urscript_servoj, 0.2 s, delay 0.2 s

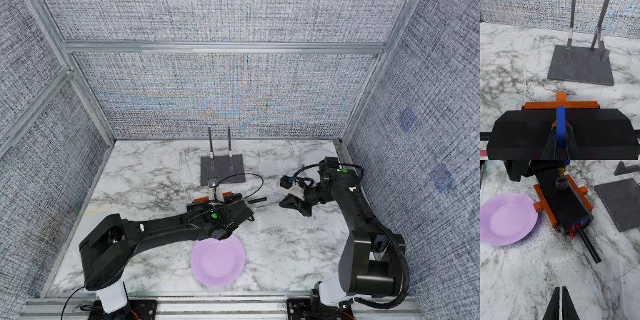R joints -5 87 68 -64 -49 -81, 287 -204 171, 14 74 -66, 98 -19 0, 5. L joints -60 104 74 -35 -56 -59, 320 30 151, 84 21 -50, 23 -97 -1, 8. Camera -126 -51 887, 65 -1 -76, -1 -100 1
servoj([-0.0829, 1.5195, 1.1821, -1.1251, -0.8466, -1.4189]) # right
rq_move(243) # right
servoj([-1.0481, 1.8232, 1.2910, -0.6023, -0.9806, -1.0336]) # left
rq_move(234) # left

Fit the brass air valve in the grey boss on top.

rq_move(244) # right
servoj([-1.0476, 1.8329, 1.2839, -0.5868, -0.9758, -1.0487]) # left
rq_move(255) # left
